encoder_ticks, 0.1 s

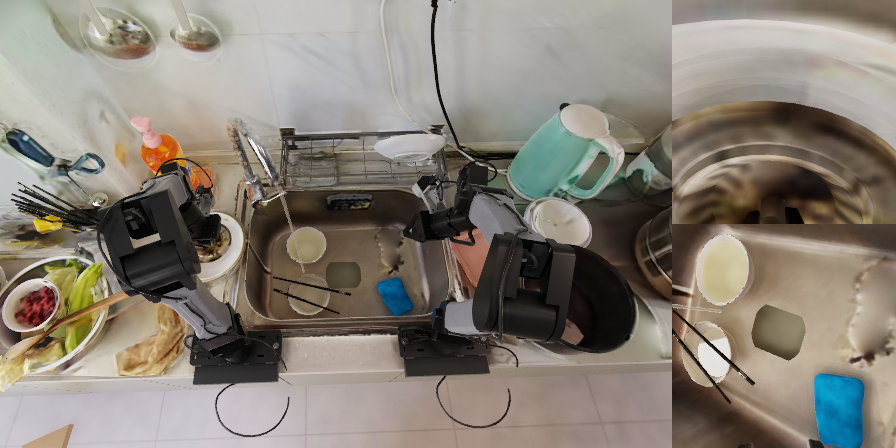R joints -12 79 42 -45 -33 -22, 247 -183 76, 23 52 -82, 28 -85 -45, 26. L joints 20 97 56 -49 1 20, 257 325 28, -1 -1 -100, 0 -100 1, 12. Camera -140 8 848, 47 -1 -88, -3 -100 -1
1909,2942,2528,1540,1674,1793,26,2271,3156,2686,1495,2062,2273,12

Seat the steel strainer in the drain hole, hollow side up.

1910,2941,2525,1548,1675,1792,26,2273,3119,2754,1388,2062,2275,0
